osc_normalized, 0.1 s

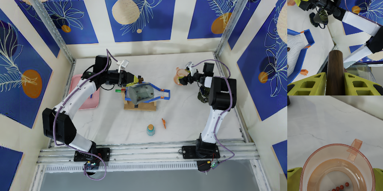R 497 -266 79, 60 68 -41, 75 -66 1, 82. L 299 31 290, 0 -95 -30, -33 -28 90, 19. Camera -177 -33 935, 52 4 -86, -1 -100 -5

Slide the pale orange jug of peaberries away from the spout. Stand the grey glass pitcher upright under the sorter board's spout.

[0.005, 0.001, 0.012, 0.006, -0.009, -0.002, -0.47, 0.001, -0.002, -0.001, 0.000, 0.000, 0.000, 0.86]
